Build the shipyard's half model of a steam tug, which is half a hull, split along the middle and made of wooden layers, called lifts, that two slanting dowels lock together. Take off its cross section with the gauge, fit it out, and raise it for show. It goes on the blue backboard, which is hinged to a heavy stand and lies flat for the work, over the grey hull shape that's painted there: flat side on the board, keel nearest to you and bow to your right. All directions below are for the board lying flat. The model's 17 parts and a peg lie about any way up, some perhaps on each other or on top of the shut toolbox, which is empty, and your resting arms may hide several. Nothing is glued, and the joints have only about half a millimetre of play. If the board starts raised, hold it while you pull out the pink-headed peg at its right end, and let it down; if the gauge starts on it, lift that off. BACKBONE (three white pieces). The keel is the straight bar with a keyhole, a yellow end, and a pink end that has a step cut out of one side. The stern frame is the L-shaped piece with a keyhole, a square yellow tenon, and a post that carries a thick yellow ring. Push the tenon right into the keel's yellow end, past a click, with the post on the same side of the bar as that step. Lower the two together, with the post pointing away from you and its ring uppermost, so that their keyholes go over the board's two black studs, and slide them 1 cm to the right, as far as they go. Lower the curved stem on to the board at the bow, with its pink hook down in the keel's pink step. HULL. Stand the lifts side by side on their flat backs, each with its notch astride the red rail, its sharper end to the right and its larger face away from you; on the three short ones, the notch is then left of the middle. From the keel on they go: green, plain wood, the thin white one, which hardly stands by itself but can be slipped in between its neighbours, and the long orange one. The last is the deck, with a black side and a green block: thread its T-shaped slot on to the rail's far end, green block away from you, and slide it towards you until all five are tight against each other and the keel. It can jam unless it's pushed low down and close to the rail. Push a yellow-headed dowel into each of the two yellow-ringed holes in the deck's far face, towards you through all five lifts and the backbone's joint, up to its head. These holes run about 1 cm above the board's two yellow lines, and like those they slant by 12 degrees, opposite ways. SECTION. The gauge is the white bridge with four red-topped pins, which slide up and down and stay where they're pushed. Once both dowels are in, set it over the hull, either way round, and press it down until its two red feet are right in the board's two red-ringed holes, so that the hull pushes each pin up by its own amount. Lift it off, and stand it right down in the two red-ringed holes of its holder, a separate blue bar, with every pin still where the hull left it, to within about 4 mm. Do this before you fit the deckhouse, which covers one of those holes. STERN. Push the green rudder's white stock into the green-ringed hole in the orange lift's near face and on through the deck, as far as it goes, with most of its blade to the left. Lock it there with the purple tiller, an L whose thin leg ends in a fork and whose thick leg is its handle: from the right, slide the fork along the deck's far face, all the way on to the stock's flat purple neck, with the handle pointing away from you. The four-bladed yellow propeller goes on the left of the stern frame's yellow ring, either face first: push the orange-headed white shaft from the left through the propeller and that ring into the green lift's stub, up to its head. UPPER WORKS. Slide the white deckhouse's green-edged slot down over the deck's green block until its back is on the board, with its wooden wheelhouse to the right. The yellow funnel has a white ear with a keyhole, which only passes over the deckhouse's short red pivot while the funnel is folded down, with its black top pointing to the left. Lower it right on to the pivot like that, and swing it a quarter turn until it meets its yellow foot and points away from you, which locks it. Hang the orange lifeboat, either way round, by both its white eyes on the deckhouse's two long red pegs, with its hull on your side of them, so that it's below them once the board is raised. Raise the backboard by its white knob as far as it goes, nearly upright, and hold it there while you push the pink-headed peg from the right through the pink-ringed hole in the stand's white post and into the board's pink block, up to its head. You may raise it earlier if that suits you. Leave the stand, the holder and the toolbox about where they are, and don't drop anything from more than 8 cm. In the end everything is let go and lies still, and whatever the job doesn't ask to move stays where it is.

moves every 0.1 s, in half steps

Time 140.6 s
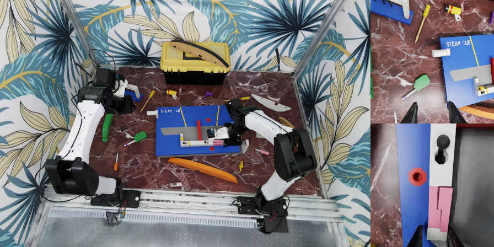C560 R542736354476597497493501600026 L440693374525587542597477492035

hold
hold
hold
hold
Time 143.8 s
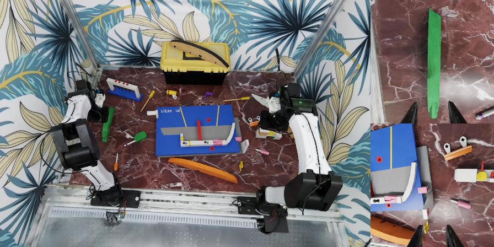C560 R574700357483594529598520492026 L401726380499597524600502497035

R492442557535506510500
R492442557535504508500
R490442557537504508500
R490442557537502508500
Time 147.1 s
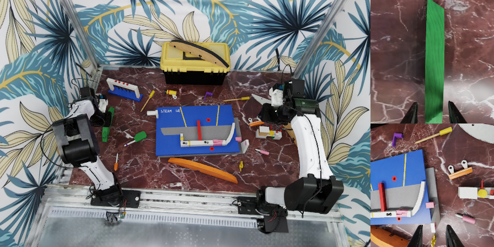C560 R573693364481588544596525492026 L400738381500597526600501497035

L505520516
L505516514
L505510514
L505506514
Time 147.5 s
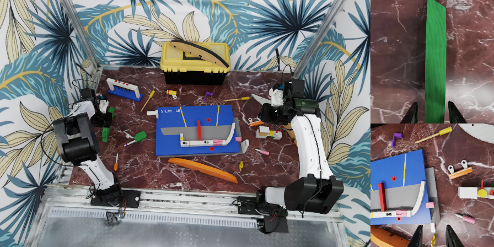C560 R573693364481588544596525492026 L400740382499597526600501497035

L505504512
L507504510
L507504508
L504502506
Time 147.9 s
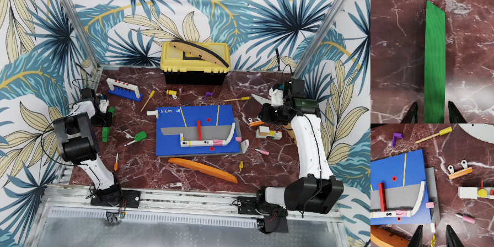C560 R573693364481588544596525492026 L401740383500596527600501497035

L504500504
hold
hold
hold
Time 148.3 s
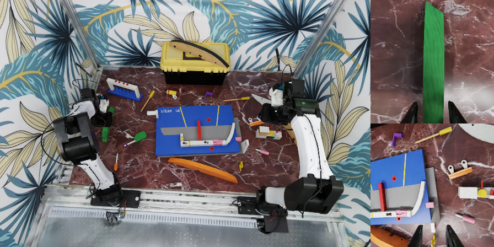C560 R573693364481588544596525492026 L401740383501596528600500496035

L500498500500500500464
L500500500500500500464
L500500500500500500481
L500500500500500500481
L500500500500500500481
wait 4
L500472500
L500446500
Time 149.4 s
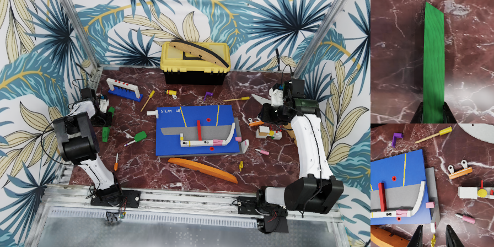C560 R573693364481588544596525492026 L401740383501596527600500496020

L500396500
L500352502
L524326494504508502490
L549328481502516502490
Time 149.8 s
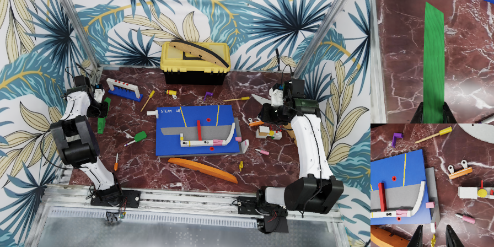C560 R573693364481588544596525492026 L401721386500595530600501495020

L602384459496534500490
L641436447492550501490
L663474441490558501490
L661488446494560500490
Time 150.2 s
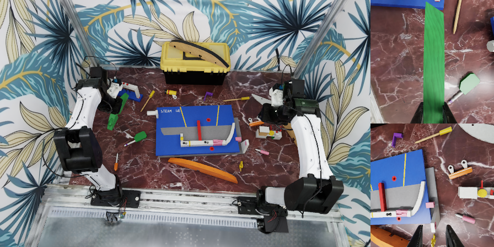C560 R573693364481588544596525492026 L424710382508596527595501469020

L653490450498560500490
L649488456500558502490
L650484462502558502490
L652482464504558502490
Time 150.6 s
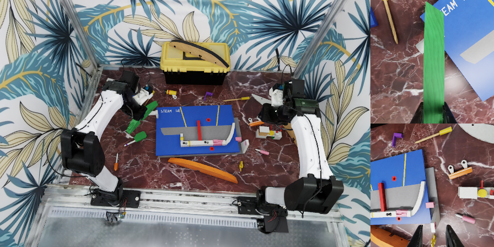C560 R573693364481588544596525492026 L451711375516597520579499439020

L648482470504558502490
L649484478504558502490
L649488480504558502490
L649488476504558502490
